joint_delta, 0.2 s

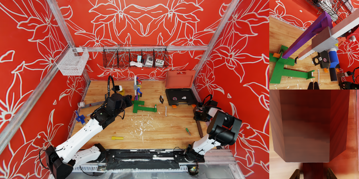R joints -32 94 51 -32 -7 -24, 276 -460 15, 27 -3 -96, -14 -99 -1, 37. L joints -39 60 57 -17 -10 -46, 296 94 300, 81 -46 -36, -15 -76 64, 3. Camera -138 59 881, 65 1 -76, 0 -100 -1

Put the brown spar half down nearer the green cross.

R501500501498499498499 L500500500500500500499
